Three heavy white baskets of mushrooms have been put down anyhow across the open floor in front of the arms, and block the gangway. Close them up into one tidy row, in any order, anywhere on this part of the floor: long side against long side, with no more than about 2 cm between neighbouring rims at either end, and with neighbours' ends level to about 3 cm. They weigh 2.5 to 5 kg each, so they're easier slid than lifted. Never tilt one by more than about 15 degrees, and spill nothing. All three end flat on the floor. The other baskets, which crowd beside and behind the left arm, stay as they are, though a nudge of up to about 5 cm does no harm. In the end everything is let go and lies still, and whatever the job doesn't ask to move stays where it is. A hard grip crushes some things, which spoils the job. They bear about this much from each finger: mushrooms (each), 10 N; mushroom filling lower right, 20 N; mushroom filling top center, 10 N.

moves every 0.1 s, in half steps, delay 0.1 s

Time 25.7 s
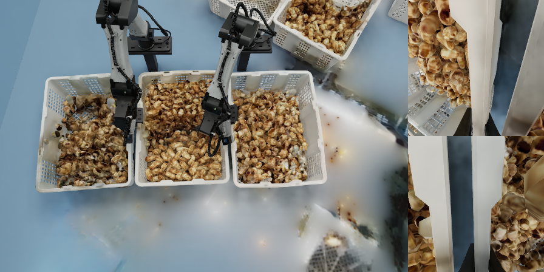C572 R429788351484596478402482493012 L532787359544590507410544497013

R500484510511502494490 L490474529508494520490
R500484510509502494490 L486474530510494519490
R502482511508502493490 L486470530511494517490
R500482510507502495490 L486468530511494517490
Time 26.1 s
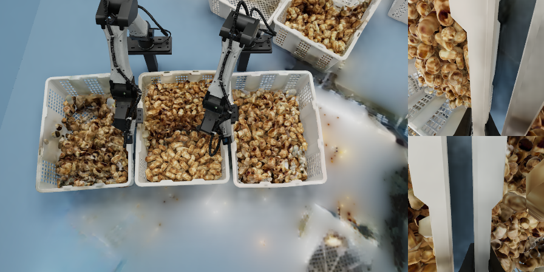C572 R429788351484597481402482492012 L532787359542591506409542497013

R500480510507502495490 L486466530511494517490
R500500500500500500490 L500500500500500500490
hold
hold
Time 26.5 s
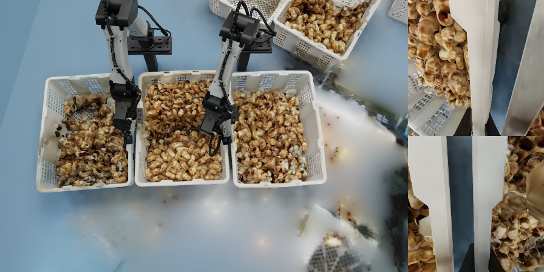C572 R429788351484597481402482492012 L532787359542591506409542497013

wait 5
R501474504504502493540 L494474501499498516540
R505448507505504487540 L488450499495498532540
R509428508506504483540 L476432499494498548540
R529414508505504475540 L448426495490504559535
R534426505503502474538 L442434492489506563530
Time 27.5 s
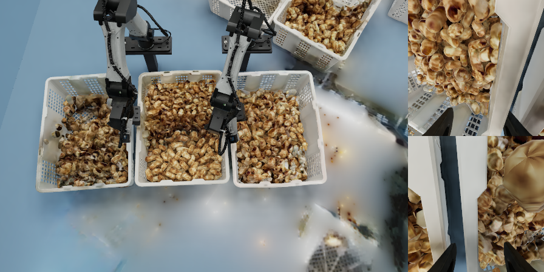C572 R427784353485598485402484494064 L535782359535594507407535493064

R553446509505500468520 L435460497492506566514
R563468513505496468500 L435486497494510556500
R549478510505498478500 L449496497495510542500
R533486499499500485500 L465502491494508529500
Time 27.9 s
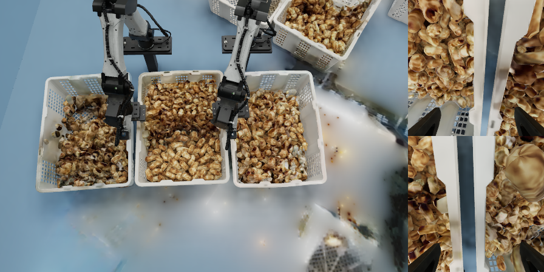C572 R431779355495599489400494493093 L528778360510599505401511495086

R524496491496502491500 L475504484492506521500
R515510487495504493500 L483514482491502514500
R511526486495504495500 L491526484492500510500
R509542488497504495500 L495538485492500509500
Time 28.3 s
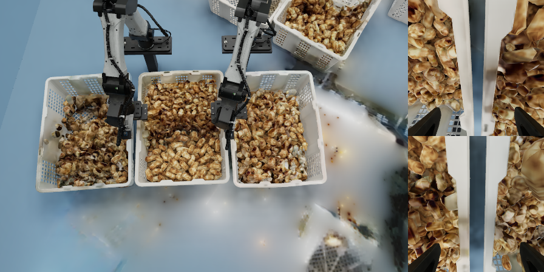C572 R433779355498599489400497492093 L526780361504600504400504497086

R506552491497504495500 L497546487494498509500
R506546491497504495500 L497544487496500507500
R504534489495504495500 L497536487496500507500
R503518484495504495500 L495520485494500507500
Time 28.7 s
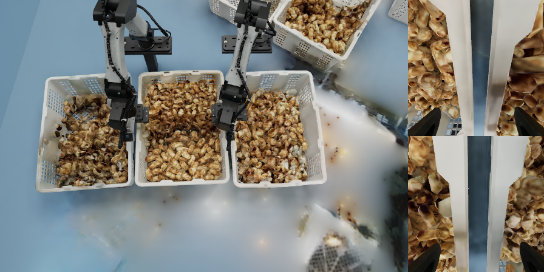C572 R433786356499600490400498492093 L527786361503600503400503496086

R505512487495504495500 L495512487496500507500
R506508491497504495500 L494508489496500507500
R506506493497504495500 L493506492499500506500
R507506495 L493506492499502506500
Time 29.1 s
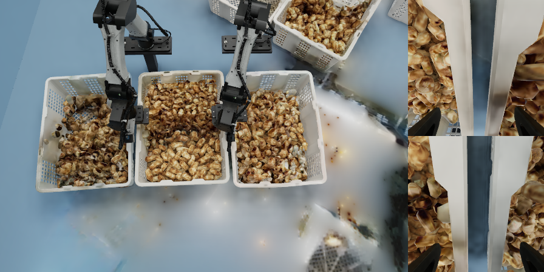C572 R433787354499599489400498492093 L527787360502600501400502495086

R507506495 L493506494499502506500
R507506497 L495506495
R504506499 L497504497
R502502500
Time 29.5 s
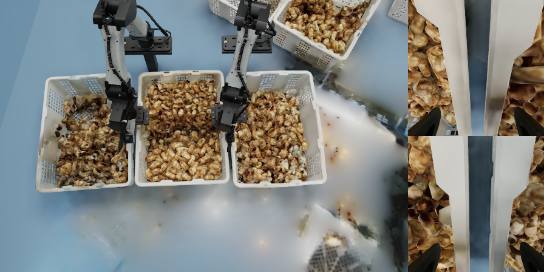C572 R433787354500599488400499494093 L526788359500600500400500496086

hold
hold
hold
hold
R510500500500500502460 L494500501500498500460
